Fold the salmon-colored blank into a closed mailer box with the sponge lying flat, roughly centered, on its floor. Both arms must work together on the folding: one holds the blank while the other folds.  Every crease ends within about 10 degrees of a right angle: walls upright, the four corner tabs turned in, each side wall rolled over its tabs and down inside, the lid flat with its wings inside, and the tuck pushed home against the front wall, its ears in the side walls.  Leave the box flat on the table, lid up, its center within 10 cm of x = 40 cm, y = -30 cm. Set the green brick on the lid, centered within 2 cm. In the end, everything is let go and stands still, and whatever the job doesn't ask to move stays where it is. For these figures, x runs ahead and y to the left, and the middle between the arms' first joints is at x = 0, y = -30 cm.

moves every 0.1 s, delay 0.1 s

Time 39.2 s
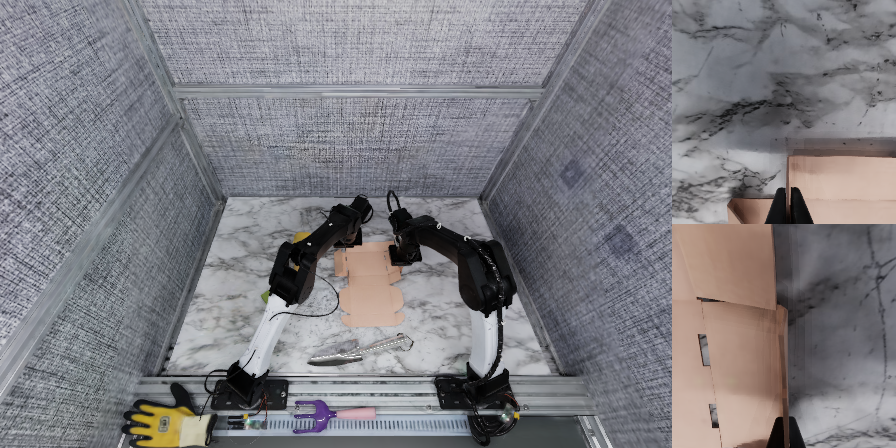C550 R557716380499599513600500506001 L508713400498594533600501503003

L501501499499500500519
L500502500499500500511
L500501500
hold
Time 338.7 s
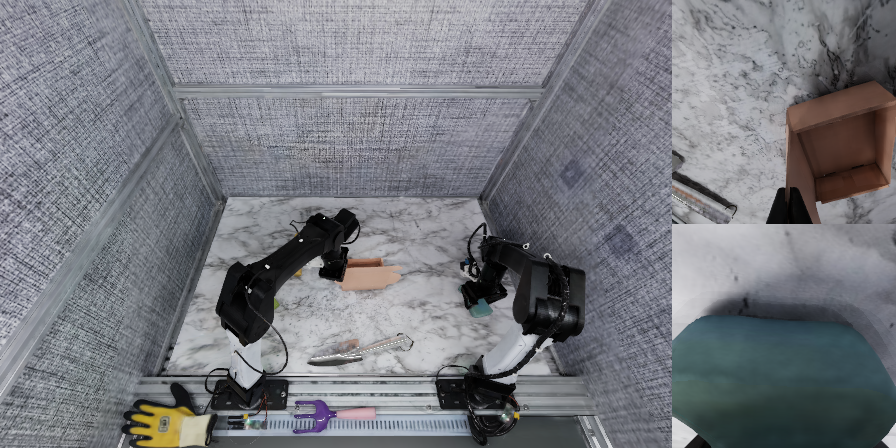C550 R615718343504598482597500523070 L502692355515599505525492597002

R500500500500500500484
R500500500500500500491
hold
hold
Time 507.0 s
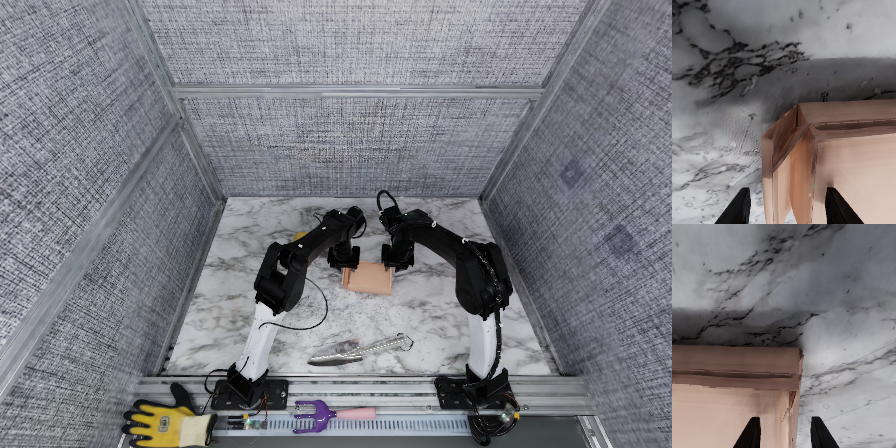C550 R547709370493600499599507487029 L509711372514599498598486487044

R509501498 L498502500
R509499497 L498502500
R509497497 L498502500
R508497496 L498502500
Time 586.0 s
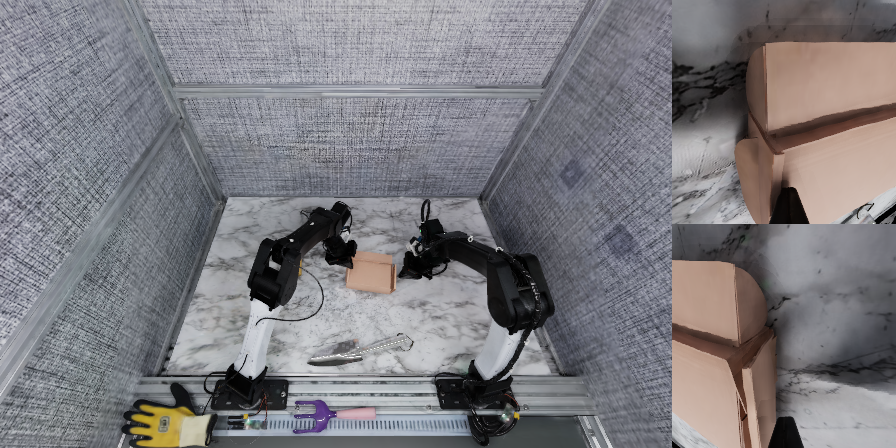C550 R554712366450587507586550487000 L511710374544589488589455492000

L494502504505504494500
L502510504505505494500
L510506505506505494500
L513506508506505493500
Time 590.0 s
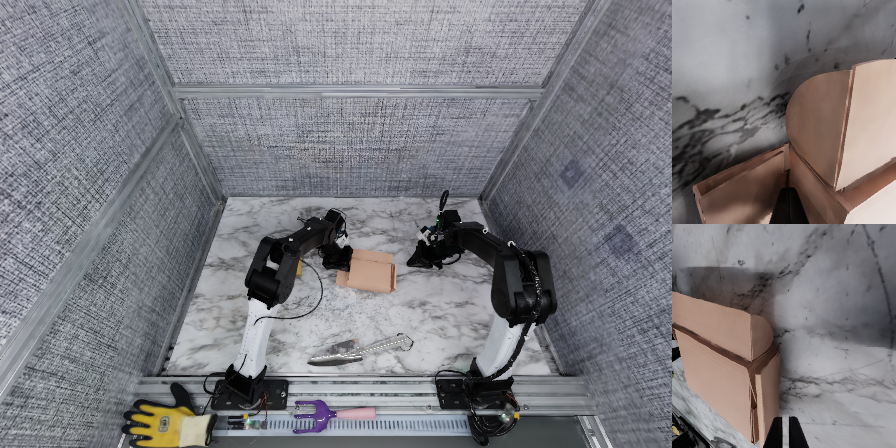C550 R560706375438578509577563489018 L512719376549587491585450487000

R480495520500492522521 L488477500
R481493522501493522531 L485471500
R483493522501494522521 L483465501
R483494520501494522531 L485465506
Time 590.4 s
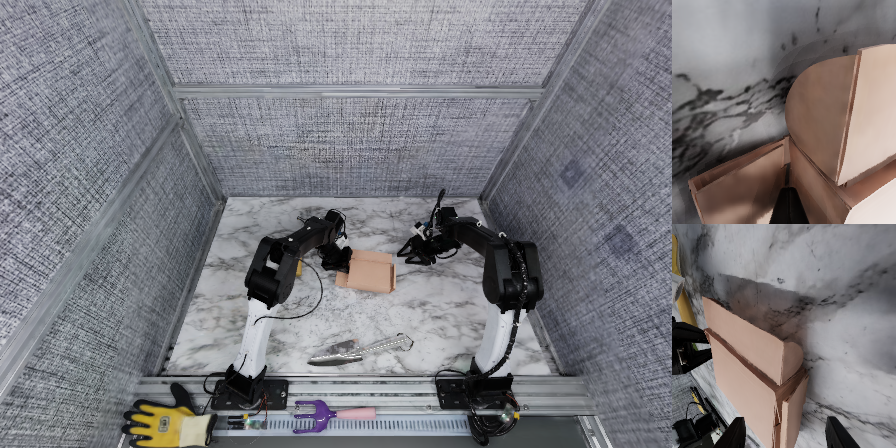C550 R556705382425566506565575494058 L510719373548587486586451489000

R483496517500494520521 L490466509505500499500
R485497514500495518511 L495468510506500498500
R486499510500496514507 L497469510507500498500
R487502507500497511507 L498469511507500498500
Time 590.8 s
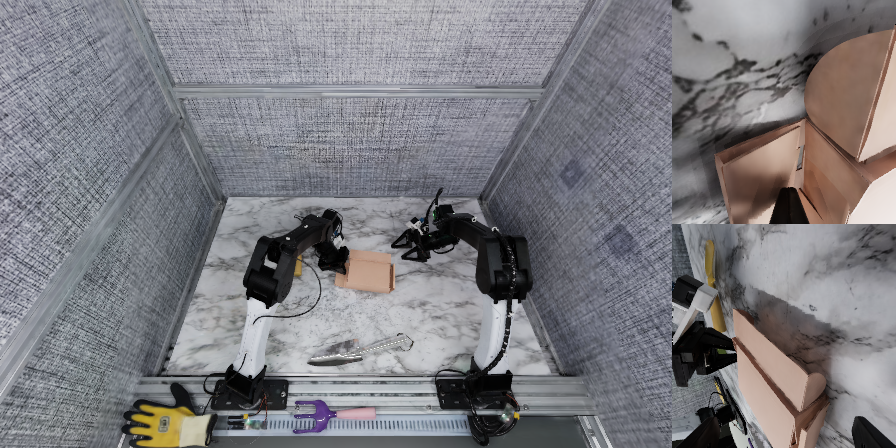C550 R552704386416555504555584497080 L508718373546587484587452491000

R488504506500498509500 L498469512508500498500
R487506507500498508500 L498472512507500498500
R488507508500498508500 L497482508505500499500
R488507508499498507500 L497495503
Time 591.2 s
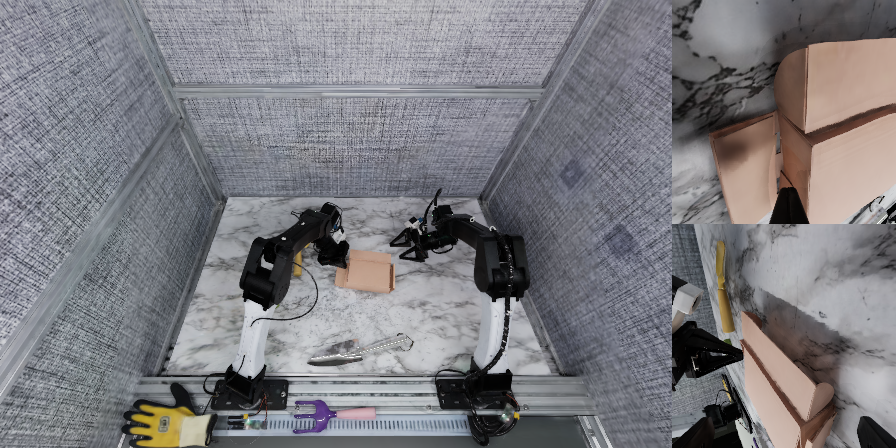C550 R552705387414552503552586498084 L508709376549587491586450487000

R489505507499499506500 L498505499
R490503505500499505500 L499507498
R491502504500499505500 L500506499
R492502503499498505500 L500506499
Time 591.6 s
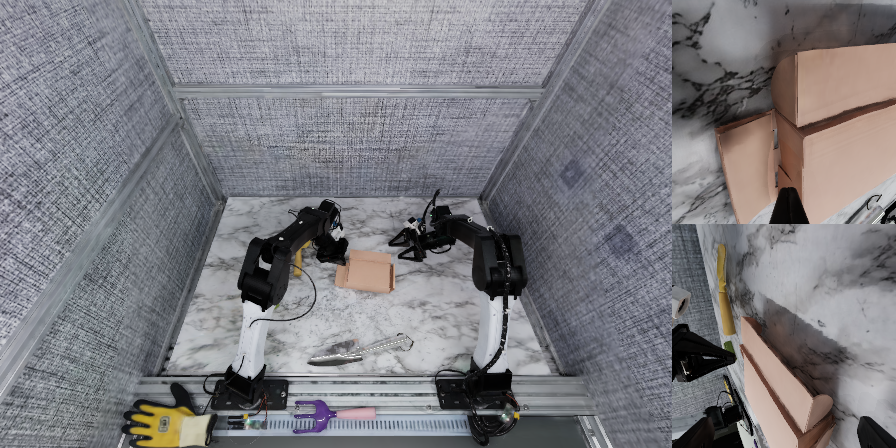C550 R551706389414551504551586498084 L507709376549587491586451487000

R492502501499498505500 L500506499
R492502501499498505500 L500505499
R493503500499498504500 L500505499
R495502501499499503500 L500505499
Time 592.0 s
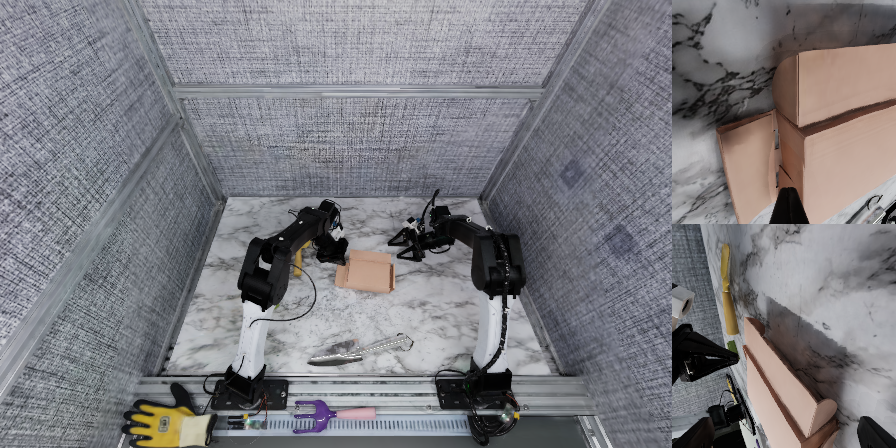C550 R549706388412548502548588497084 L507709376548587491586451487000

R498500502 L501505499
R499498502 L501505499
L500505499
L500504499
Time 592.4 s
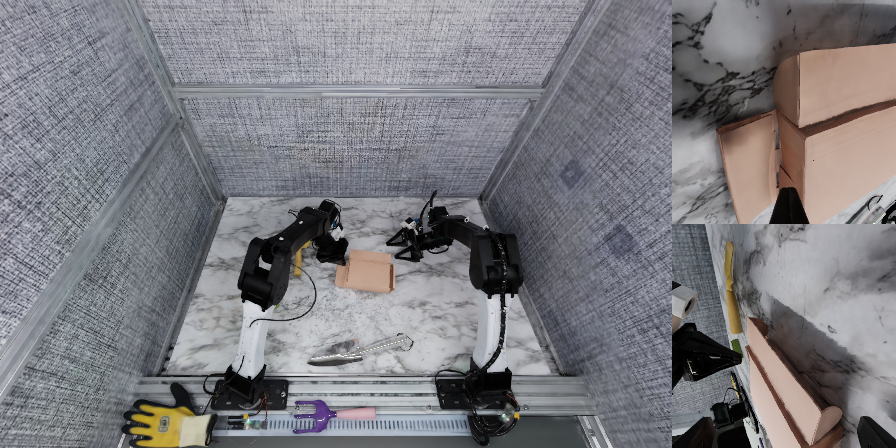C550 R549706389411547502546589498084 L507709376548587491586451487000

L501503499
hold
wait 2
R498505500 L496499491500495494500
R494509500 L492498481500491488500
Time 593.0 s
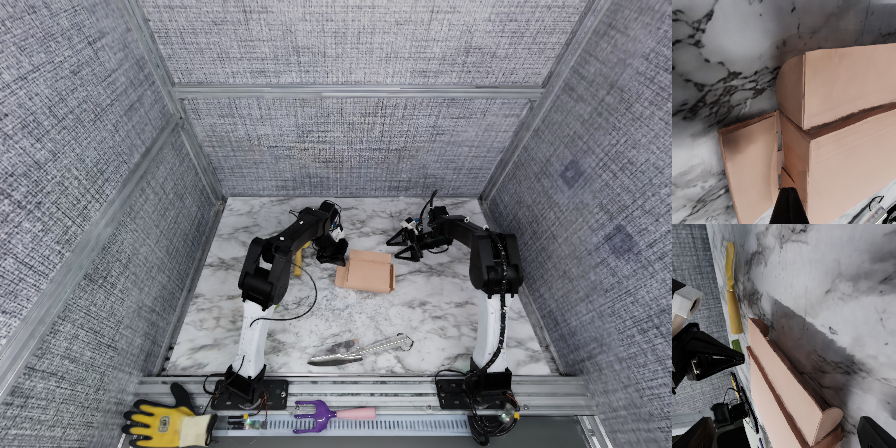C550 R549706389411546502546589498084 L507711375548587490586451487000

R495509500 L491490474501486482500
R496509498 L495471484507483477500
R495508497 L504464493511482474500
R492508496 L510469493510482473500
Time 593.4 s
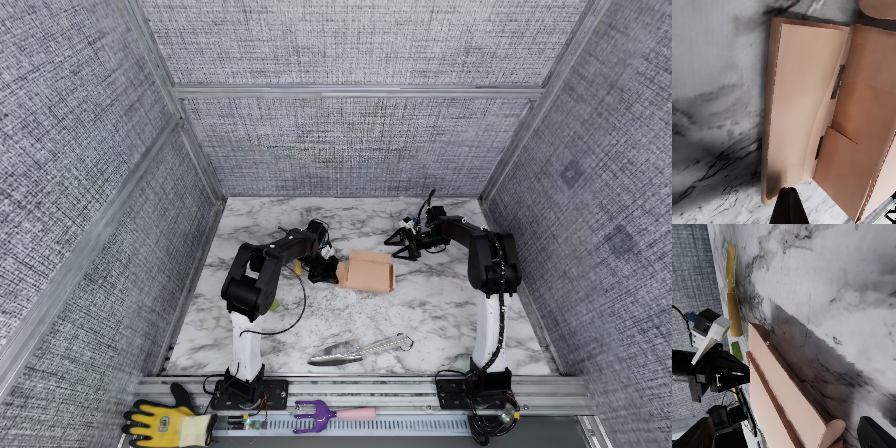C550 R547706390411546503546589499084 L500715361558581493581442502000

R488508494 L517478492509482473500
R488508494 L520482494508483474500
R492506495 L520478504508487478500
R497504498 L523474511510491481500
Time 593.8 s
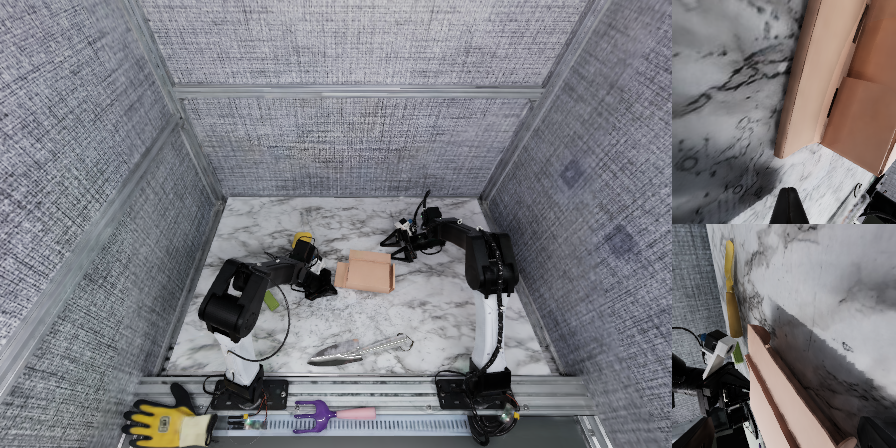C550 R543708389411546501546589498084 L500718353570571505569430517000

R501503498 L526472512510494484500
R502503497 L524475506509496486500
R502503496 L520476505507498489500
R502503496 L517477508507498491500
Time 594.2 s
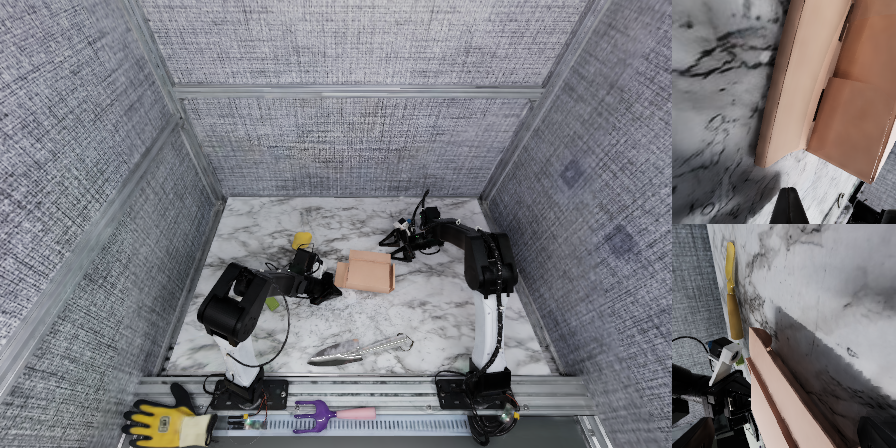C550 R542708389411546502546589498084 L505718353575565511563424518000

R501502497 L517477510507499492500
L517480508506500493500
R501498500 L516483507506500494500
R501498500 L515485507505500495500
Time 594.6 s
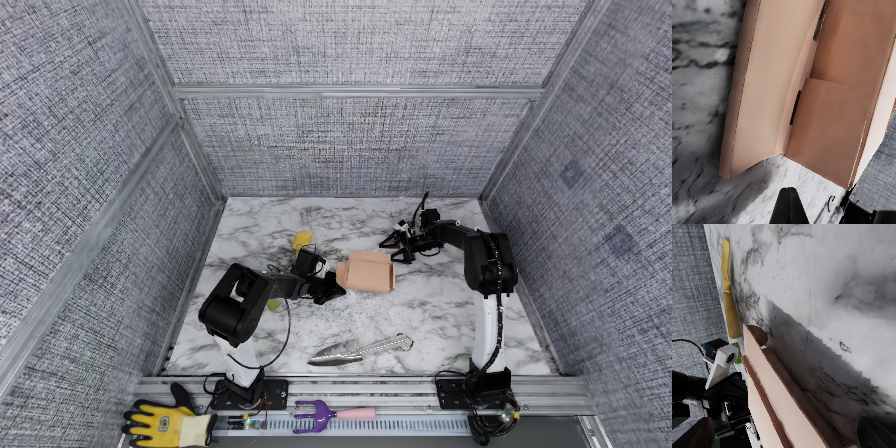C550 R542709389411546501546589496084 L508716354577562513560422517000

R501498500 L512486507505500496500
R501498500 L509488508504499497500
R501498500 L507489508504499497500
L506488509504499497500
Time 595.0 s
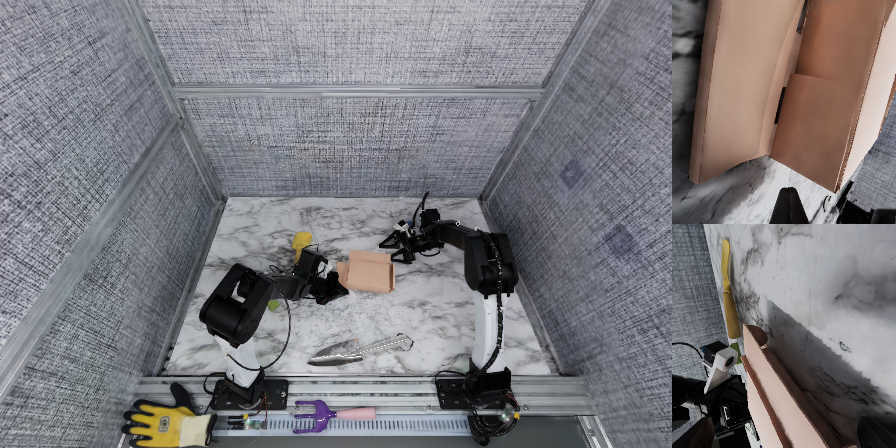C550 R543709389411546502546589497084 L510716353578561513559421516000

L506488508504500497500
L506488508504500497500
R500498500 L506489508504500497500
L506490507504500497500
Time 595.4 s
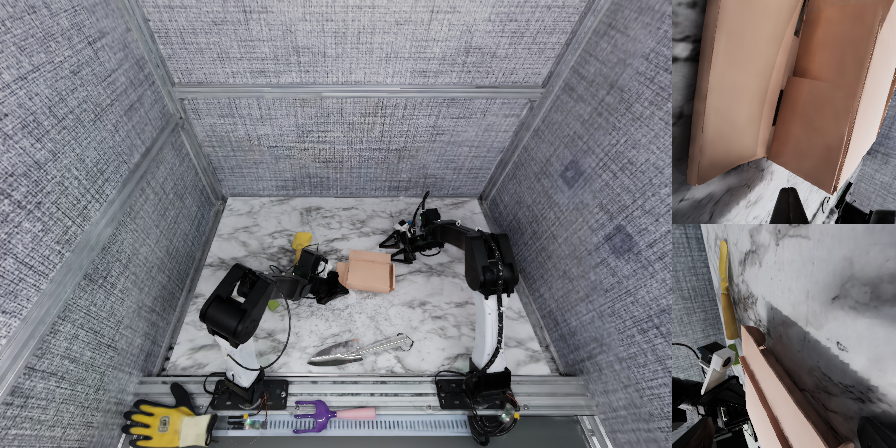C550 R543709389412547502547588497084 L510715354578561514559421516000

L504492505503500498500
R499498500 L502495503
L501496501
L500497500
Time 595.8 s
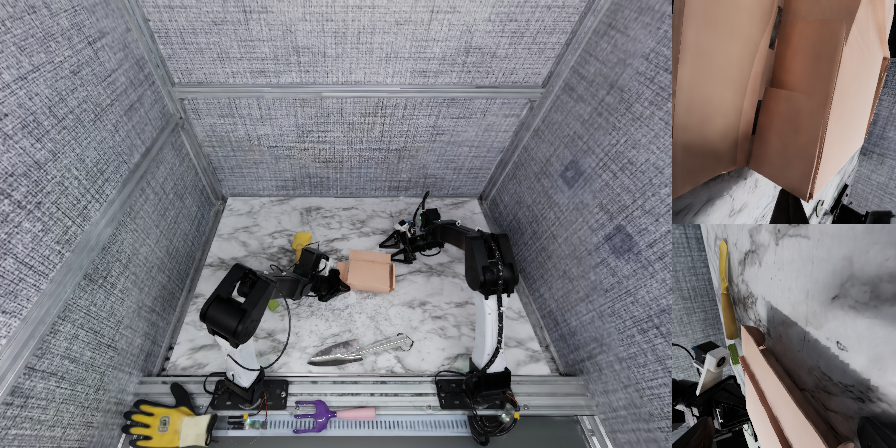C550 R543709389412547502547588497084 L511714356579559515557419514000

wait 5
R499499499 L500498502
R498499497 L500497504
R497499495 L500497505
R496500494 L500497506
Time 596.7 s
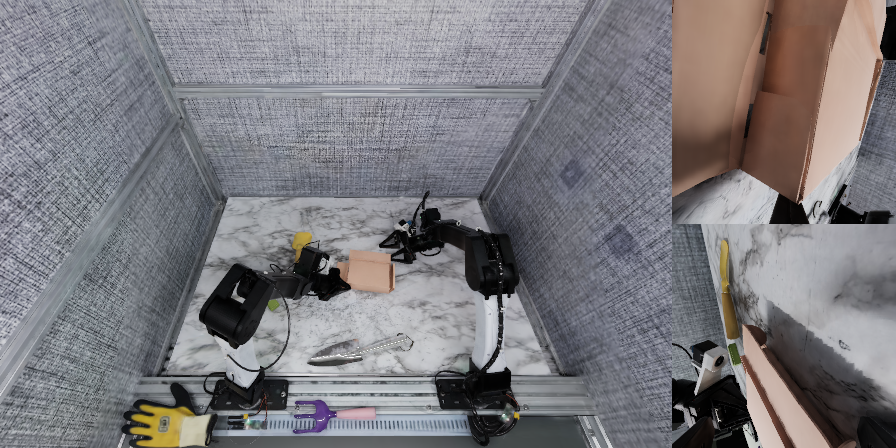C550 R543708388412547502547588497084 L512712357580558516557419513000

R496502496 L499500503
R498502498 L498503501
R498502497 L498505499
R498501495 L498505498
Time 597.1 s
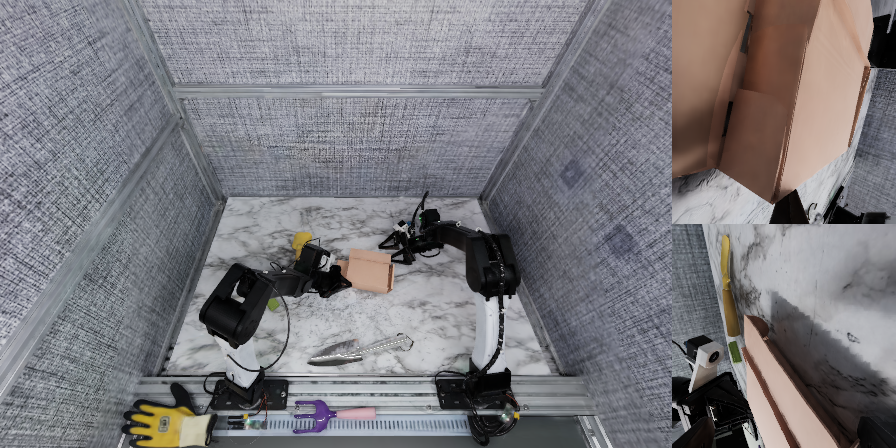C550 R542708387412547502547588497084 L512711358580558517557418512000

R498498495 L498505498
R498496496 L498505498
R499493498 L498504499
R499491499 L499504499
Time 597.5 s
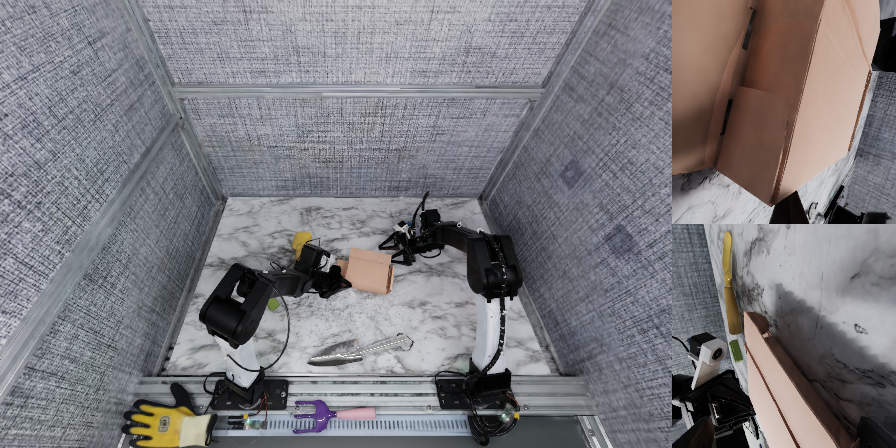C550 R542707386412547502547588498084 L512711357579558516557419513000

R499487498 L499503499
R499484498 L499504499
R499486499 L499503499
R499485501 L499503500
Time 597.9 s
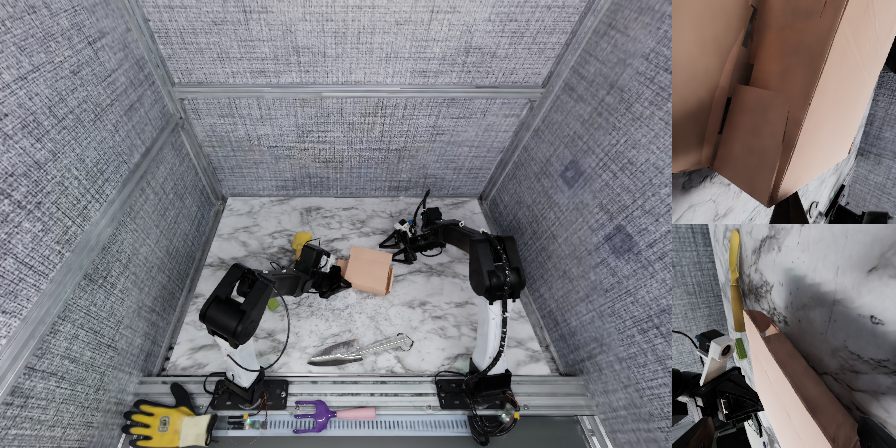C550 R542703385412547502547588498084 L512711357579559516557419513000

R499486501 L499502500
R499486501
R499488501
R499489501
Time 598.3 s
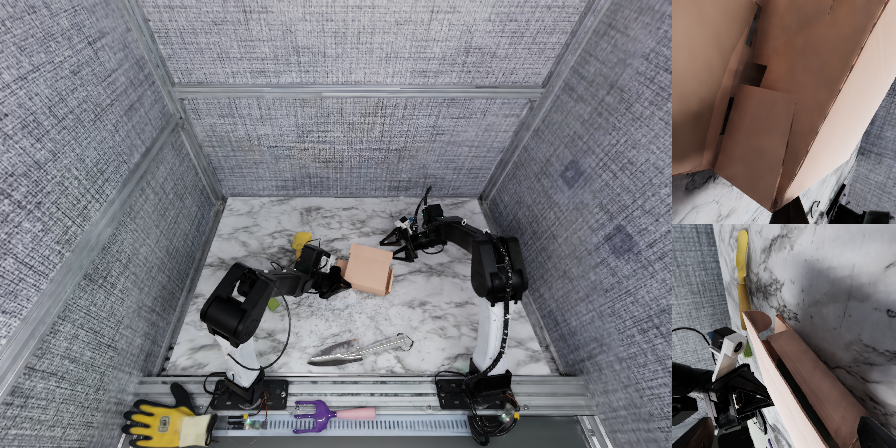C550 R542699385412547502547588497084 L512712357579559515557419513000

R499490501
R499489501
R498488501
R499490501
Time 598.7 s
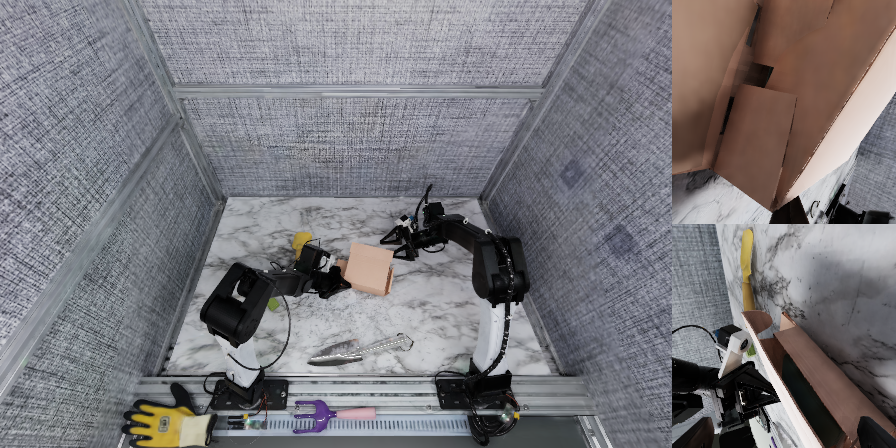C550 R542697385412547502547588497084 L512712357579559515557419513000

R499493501
R499496502
R499497502
R498497503
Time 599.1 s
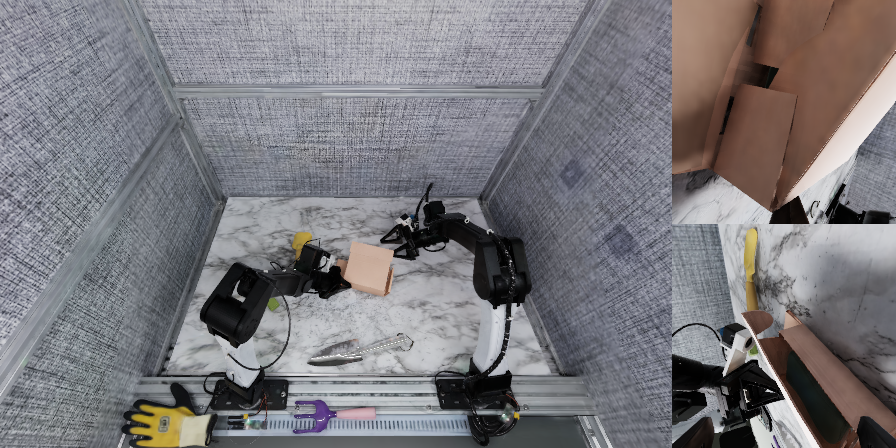C550 R542696384412547502547588497084 L512712357579559515557419513000

R499498503
R499499502
hold
R500502500
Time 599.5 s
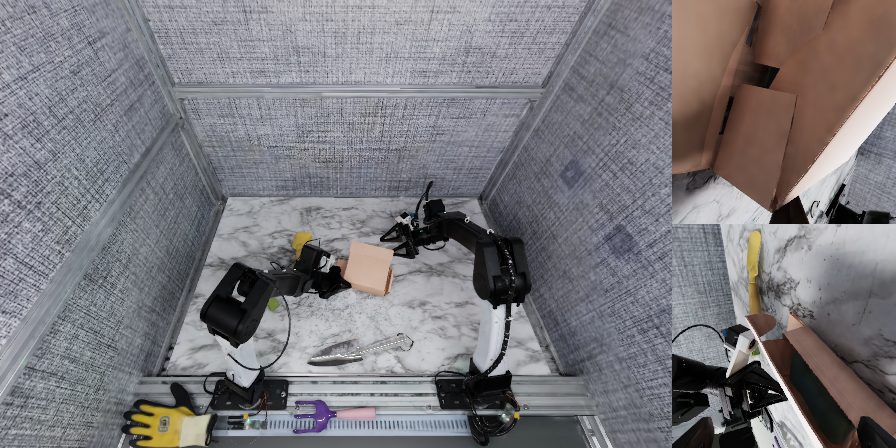C550 R541695385412547502547588498084 L512712357579559515557419513000

R500502500
R500502500
R500502500
R500502500
hold
R500502500
hold
L498501502500502500500
L495501504500504500500
L493500505500506500500
L493500504500507500500
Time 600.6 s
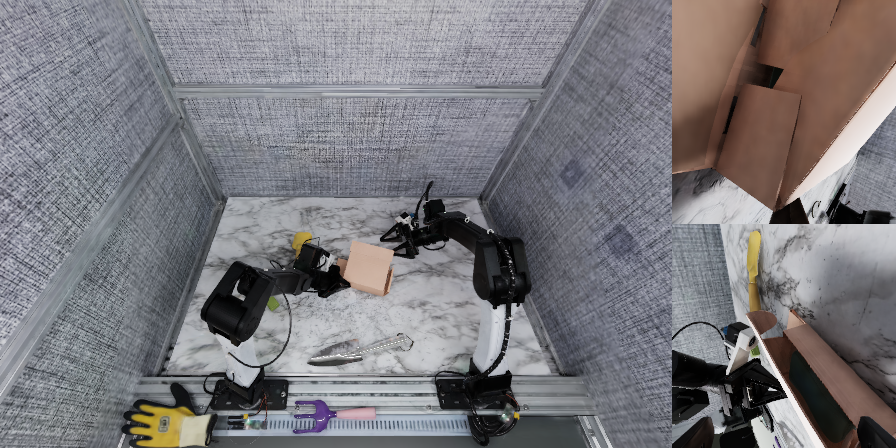C550 R541695385412547502547588497084 L510712359580559514558419513000

R499487496 L496500500500506499500
R498473492500501500500 L499501496500505499500
R498472492 L501501494499504500500
R497465489 L501501495499503500500
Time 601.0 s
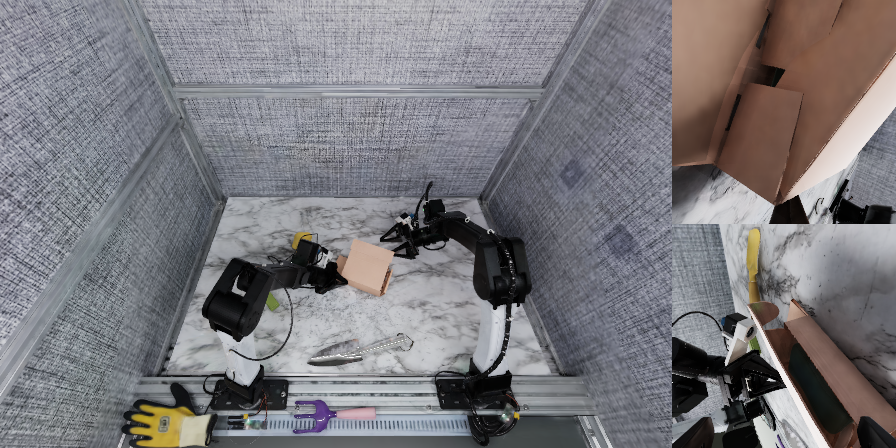C550 R541692384412547502547588496084 L509712360580559512558419510000

R497464487502502500500 L501500495
R497466484 L502500496
R497468481500503499500 L502500497
R497474478499503499500 L501500498
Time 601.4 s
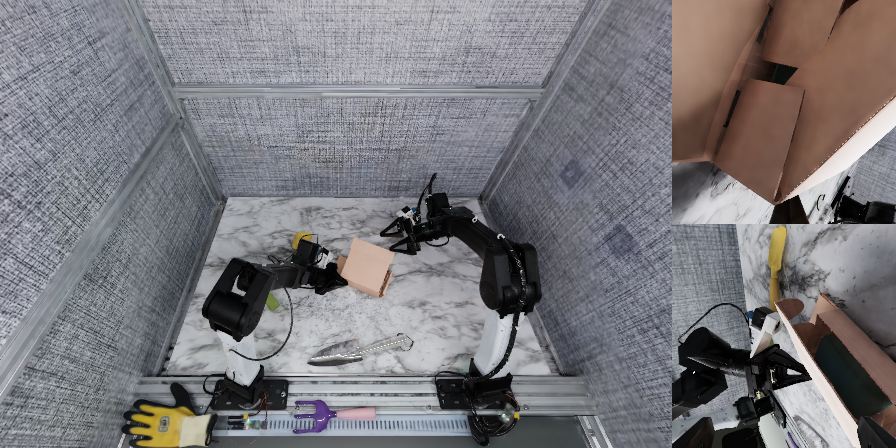C550 R539680381411545504545589499084 L509712359580559510558419510000

R497480476498503498500
R497484476498503498500
R497485477499504498500
R499490484499503498500
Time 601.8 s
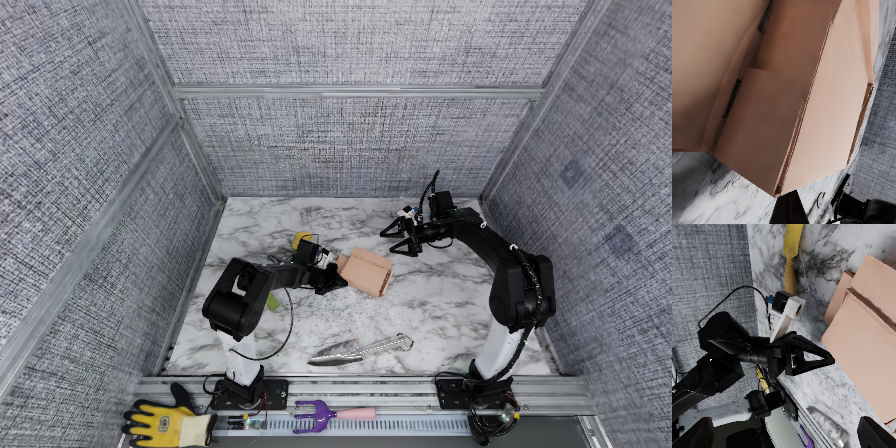C550 R537674373411546505545589496084 L509712359580559510558419510000

R498491487500503498500
R499494489501503498500
R499496488501503498500
R499495489502503498500
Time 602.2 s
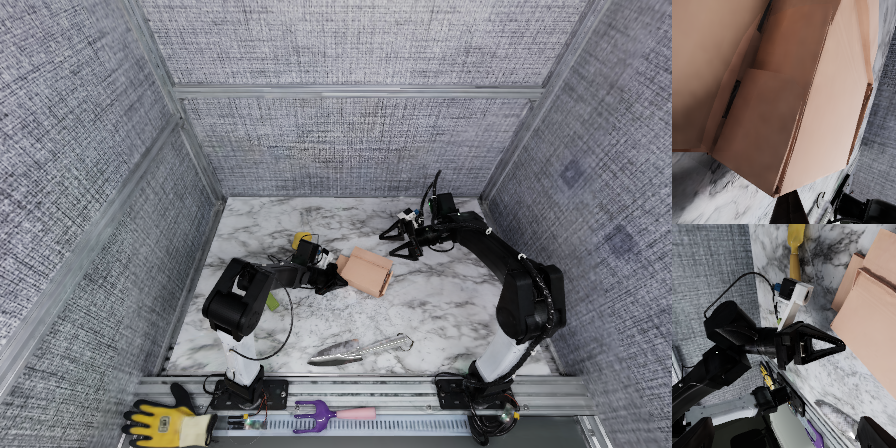C550 R536671368411546505546589494084 L509712359580559510558419509000

R500495493503503499500
R500497494502502499500
R500498494502502499500
R500498494502502498500
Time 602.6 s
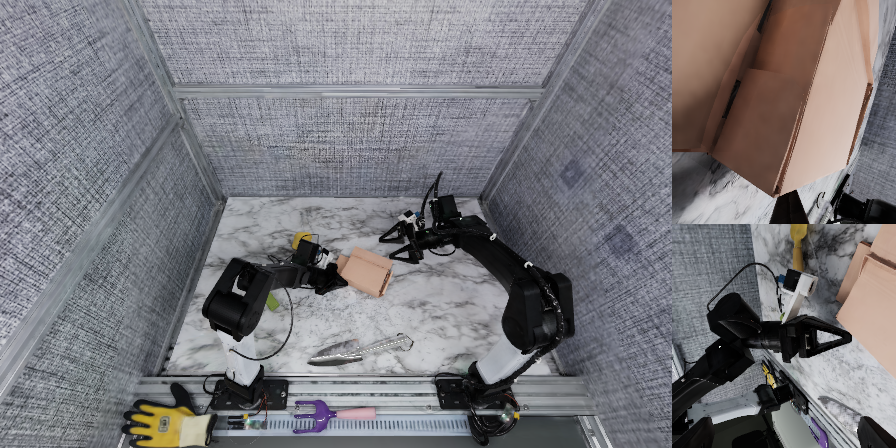C550 R535669365411546506545589493084 L509712359580559510558419509000

R500498492503502498500
R500498495503502498500
R501499498503502499500
R502501501503502499500
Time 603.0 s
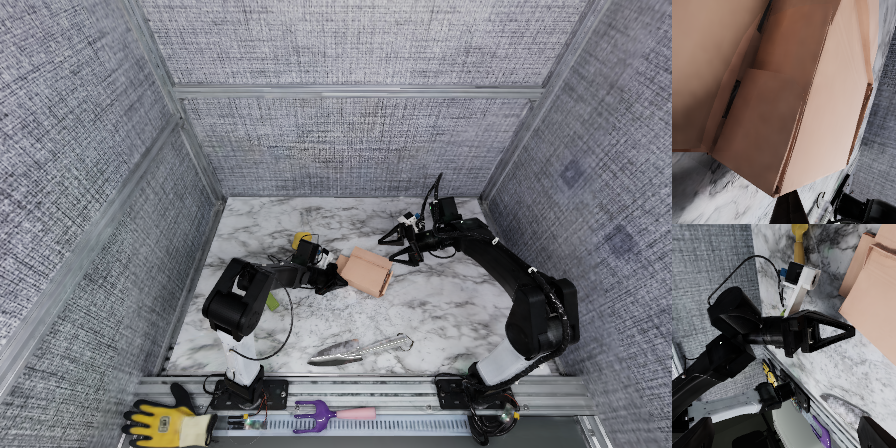C550 R535668363411546506546589493084 L509712359580559510558419509000

R502502501502502499500
R502501501502502499500
R502500501503502499500
R502500501503501499500
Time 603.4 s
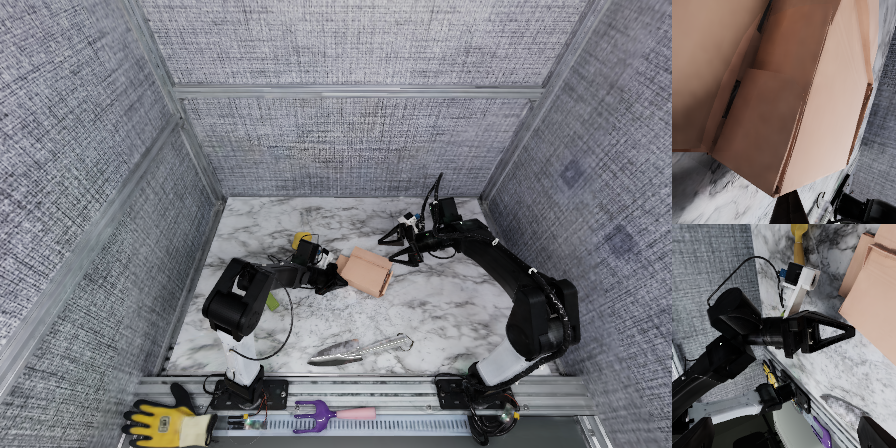C550 R535669363412546507546589493084 L509712359580559510558419509000

R502500501
hold
hold
hold
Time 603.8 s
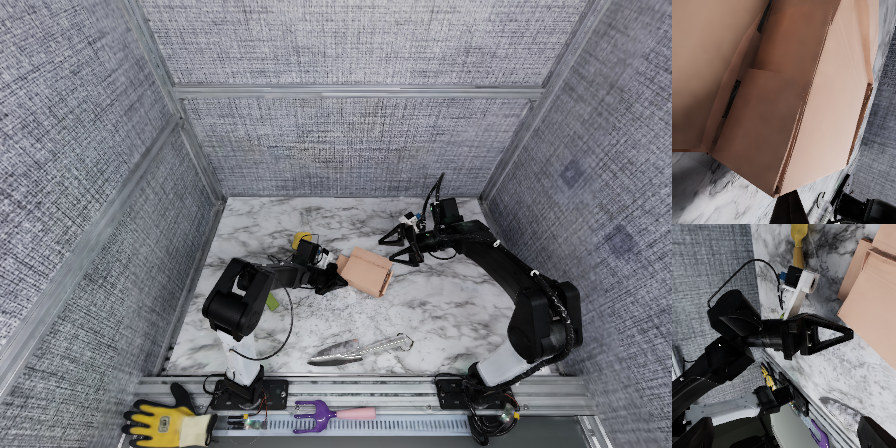C550 R535668363412547509546588494084 L509712359580559510558419509000

hold
R499508513500497500500
R498515526500494500500
R497519534499492501500
R496523537498491501500
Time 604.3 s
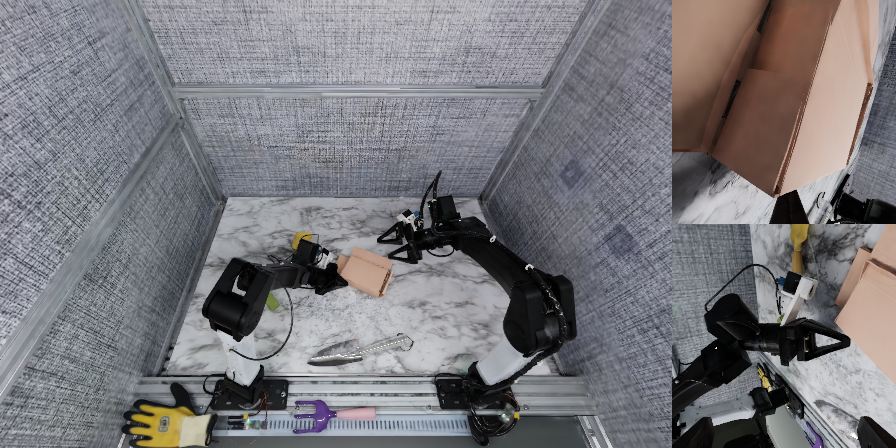C550 R534672370412548506548588498084 L509712359580559510558419509000

R497522533497490503500
R496517529498489503500
R495520527497489504500
R495525525496489504500
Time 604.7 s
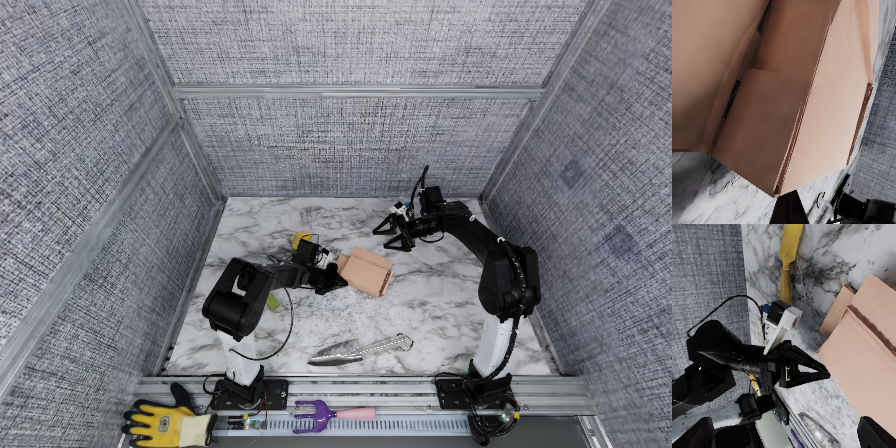C550 R533679382413549500549587504084 L509712359580559510558419509000

R495525520495490504500
R494530516494490504500 L500500502
R493533513494490504500 L500499504
R493530510494491504500 L500499504
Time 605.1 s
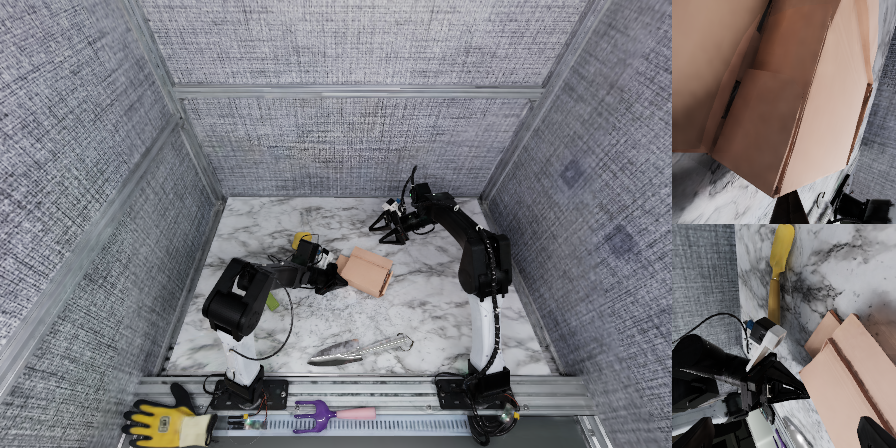C550 R531687391413548492548587509084 L509712360580559510558419509000

R494532506493491504500 L499500505
R495531501492492504500 L498501504
R496524498493493504500 L498501504
R496523494492494504500 L497500502
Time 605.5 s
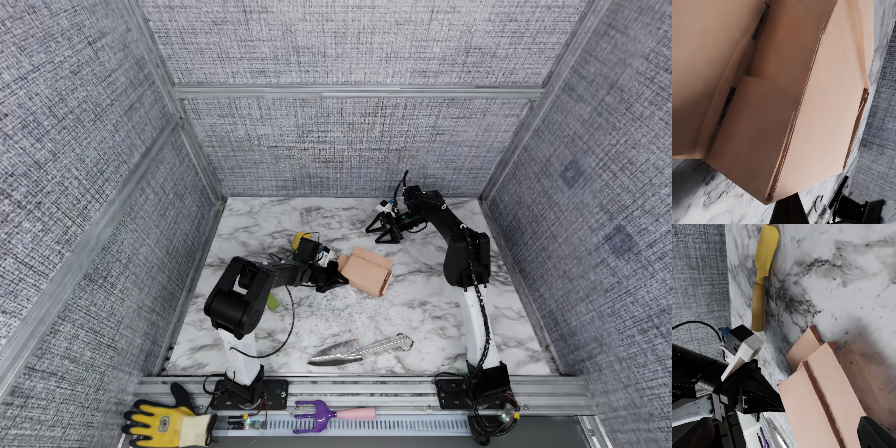C550 R530697396414548486547587513084 L510712361580559510558419509000

R497520493492495504500 L497500501
R497519493492496504500 L497501501
R498515493492497504500 L497500501
R498514492492498503500 L497500501
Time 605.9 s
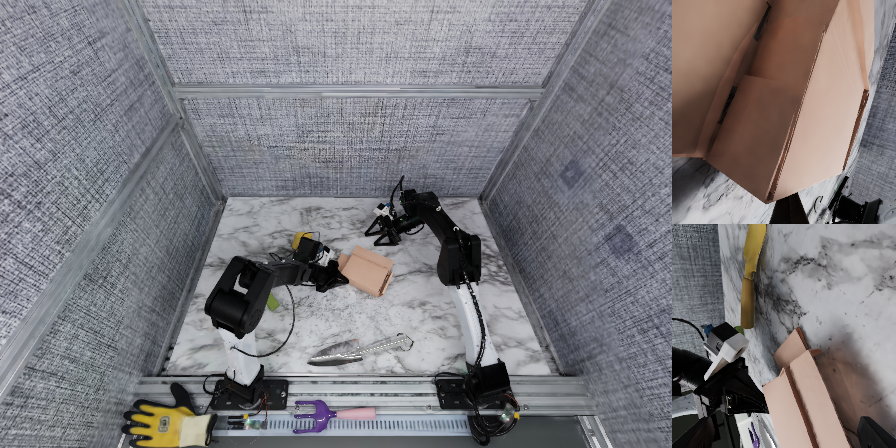C550 R530702396414548482546588515084 L510712361580559510558419509000

R498512493492498503500 L497500500
R498513493492498504500
R498515493492498503500
R498517491491498503500
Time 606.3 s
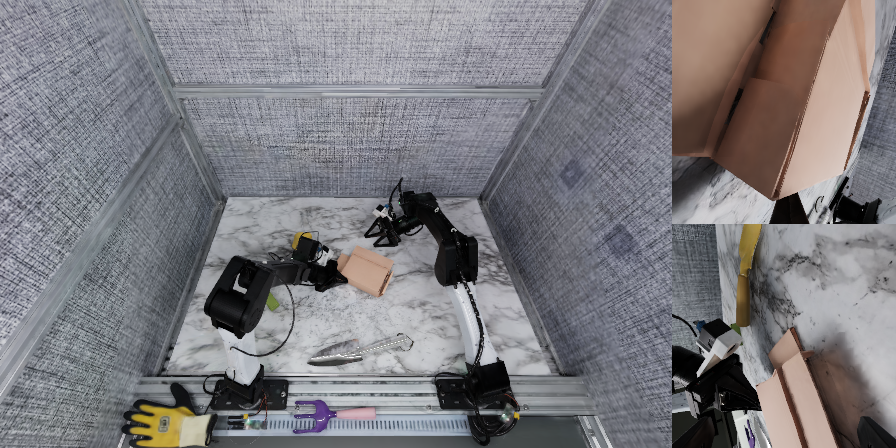C550 R530704397414548481545588517084 L509712361580559510558419509000

R498515492492498503500
R498511493492499503500
R498508492492499503500
R498507492492500503500
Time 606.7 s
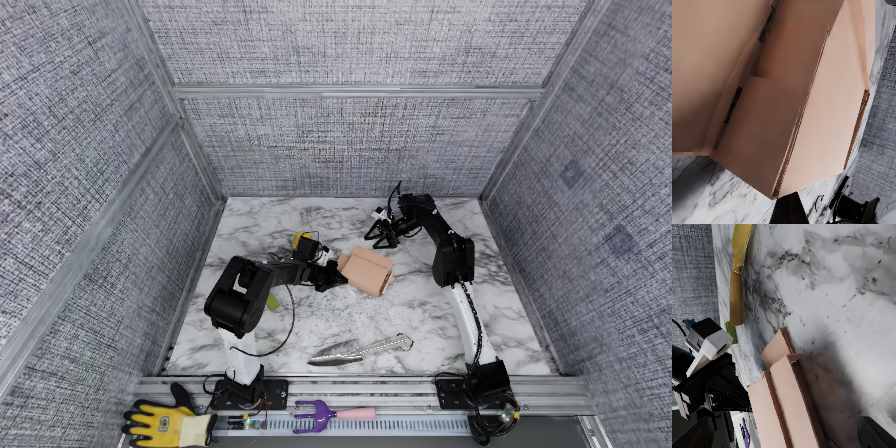C550 R530706397415548479545588517084 L509712361580559509558419509000

R498506492492500503500
R498507492492500503500
R498506492492500503500
R498506493492500503500
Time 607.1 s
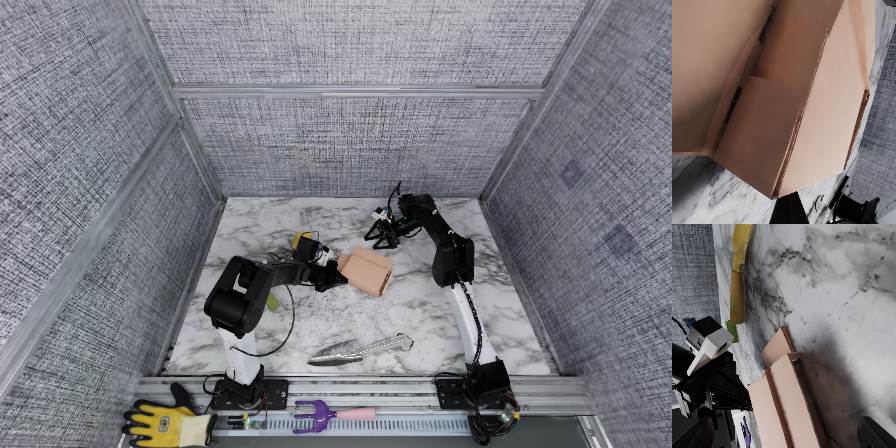C550 R530706396414546478544589516084 L509712361580559509558419509000

R499506495494500502500
R499502497497500501500
R500497500
R500495501
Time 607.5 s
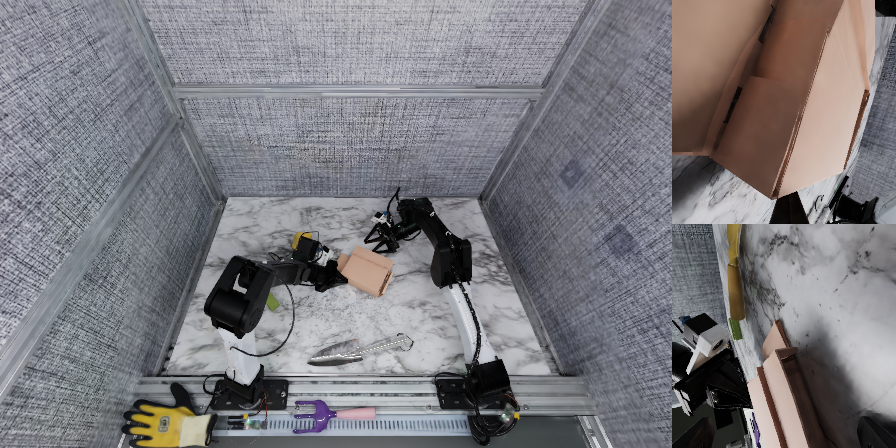C550 R530709394413543475542590510084 L509712361580559509558419509000

R500495501
R500496501
R500497501
R500497501
R500497501
R500497501
R500497501
